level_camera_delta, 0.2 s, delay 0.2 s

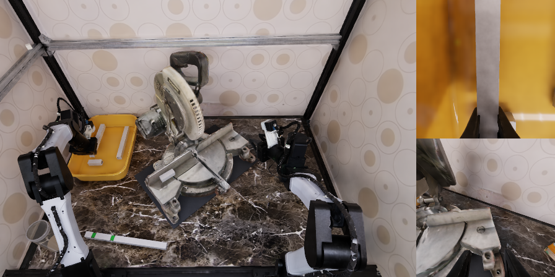R 177 673 561, -49 27 83, 86 1 51, 39. L -523 830 621, -1 96 28, 100 1 3, 20. Camera 882, -1 77 64, 100 1 0

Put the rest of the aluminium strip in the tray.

R516491517501499500523 L497521506503500500480
